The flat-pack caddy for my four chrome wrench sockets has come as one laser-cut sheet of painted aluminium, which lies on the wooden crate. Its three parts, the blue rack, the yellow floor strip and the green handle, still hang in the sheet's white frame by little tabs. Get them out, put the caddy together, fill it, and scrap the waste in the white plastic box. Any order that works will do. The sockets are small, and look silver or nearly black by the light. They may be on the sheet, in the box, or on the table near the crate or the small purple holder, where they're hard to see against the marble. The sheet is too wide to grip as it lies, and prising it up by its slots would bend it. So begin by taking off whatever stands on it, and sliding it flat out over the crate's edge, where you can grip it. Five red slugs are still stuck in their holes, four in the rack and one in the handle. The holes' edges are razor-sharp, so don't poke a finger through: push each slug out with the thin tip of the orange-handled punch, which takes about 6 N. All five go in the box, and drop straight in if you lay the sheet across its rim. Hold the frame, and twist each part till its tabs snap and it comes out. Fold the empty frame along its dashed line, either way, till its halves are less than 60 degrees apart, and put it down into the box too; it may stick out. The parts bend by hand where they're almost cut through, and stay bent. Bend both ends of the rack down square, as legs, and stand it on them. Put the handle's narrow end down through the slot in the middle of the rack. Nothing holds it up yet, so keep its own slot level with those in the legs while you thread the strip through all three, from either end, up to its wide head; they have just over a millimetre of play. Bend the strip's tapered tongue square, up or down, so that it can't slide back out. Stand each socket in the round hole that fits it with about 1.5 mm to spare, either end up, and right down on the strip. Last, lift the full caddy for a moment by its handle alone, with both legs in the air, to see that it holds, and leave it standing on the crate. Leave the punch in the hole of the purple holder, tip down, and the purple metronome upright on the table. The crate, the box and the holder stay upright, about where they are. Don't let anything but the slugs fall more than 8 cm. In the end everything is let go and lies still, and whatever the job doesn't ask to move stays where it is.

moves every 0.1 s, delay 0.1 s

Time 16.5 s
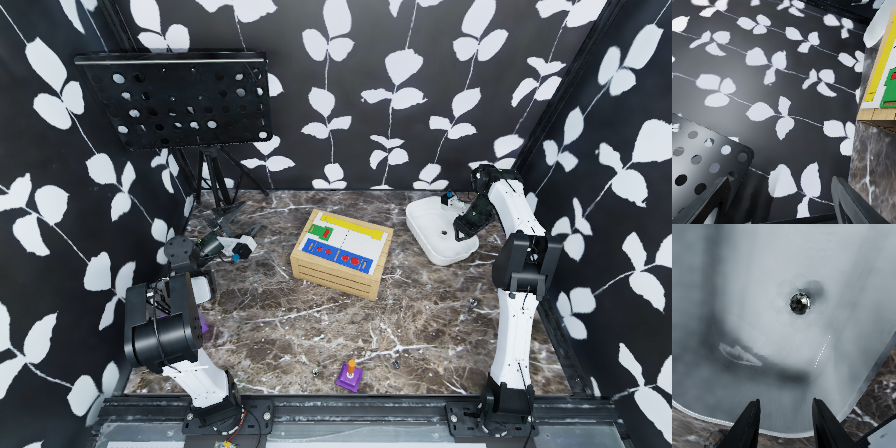C551 R600699396495600505580502559040 L449660381572487568531594486071

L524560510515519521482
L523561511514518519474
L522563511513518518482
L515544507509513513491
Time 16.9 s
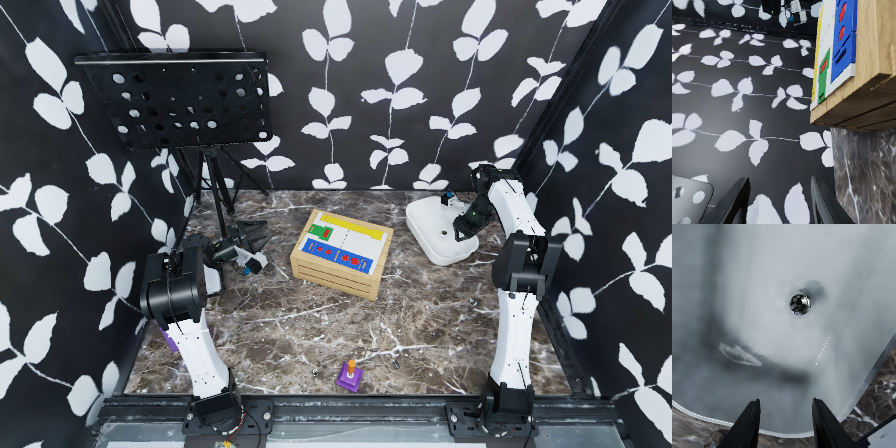C551 R600699396495600505580502559040 L455680386585495552510599493039

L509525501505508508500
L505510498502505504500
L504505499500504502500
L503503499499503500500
